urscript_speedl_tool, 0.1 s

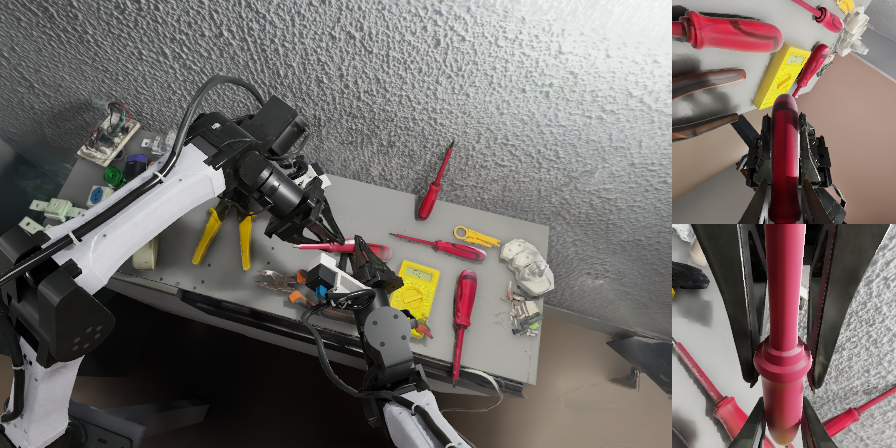R 28 637 206, -23 18 96, 68 -67 29, 23. L -6 600 203, 70 57 -43, 70 -68 24, 21. Camera 750, 0 93 36, 100 0 0

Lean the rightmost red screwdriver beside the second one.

speedl(in_tool([-0.005, 0.001, 0.000, -0.01, -0.02, 0.04]), a=5) # right
rq_move(255) # right
speedl(in_tool([0.000, 0.000, 0.000, -0.02, 0.01, 0.01]), a=5) # left
rq_move(102) # left
